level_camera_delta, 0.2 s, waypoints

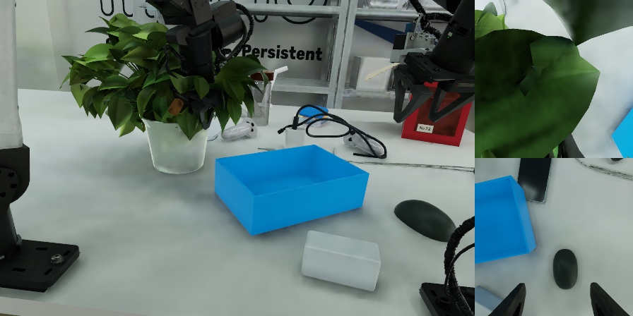R 292 103 508, -10 92 38, 97 0 24, 63. L -62 167 648, 5 91 42, 80 21 -57, 11. Camera 281, 2 35 94, 100 -4 0

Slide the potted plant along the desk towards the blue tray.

R500500500500500500499 L509499491500500495489
